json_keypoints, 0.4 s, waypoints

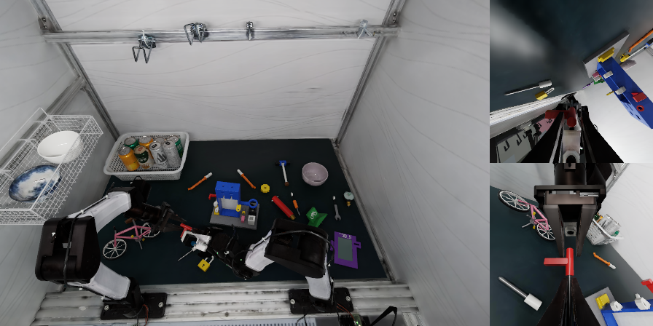R 212 117 92, 60 76 -24, 75 -43 50, 6. L 238 171 99, -5 -79 -61, 75 -43 50, 22. Camera -138 -58 879, 65 -1 -76, -2 -100 -1
{"right": {"points": [139.9, 25.4, 120.8, 201.9, 122.6, 85.2, 221.1, 111.6, 98.0]}, "left": {"points": [244.0, 266.1, 172.5, 254.0, 162.1, 109.9, 222.6, 180.2, 88.9]}}

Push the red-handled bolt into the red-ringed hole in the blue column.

{"right": {"points": [139.0, 26.2, 119.2, 203.9, 122.0, 85.7, 219.4, 112.9, 96.0]}, "left": {"points": [244.4, 266.6, 171.9, 247.6, 165.8, 105.6, 228.9, 176.5, 93.1]}}
